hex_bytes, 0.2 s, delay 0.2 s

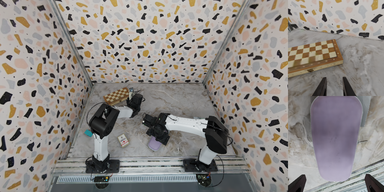R 98 791 295, 0 100 0, 85 0 -53, 94. L -96 753 622, -28 37 88, 95 0 31, 25. Camera 870, 1 77 64, 100 -1 0

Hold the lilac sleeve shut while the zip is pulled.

7FD7F387880F7FF822000800800800800800800BC3
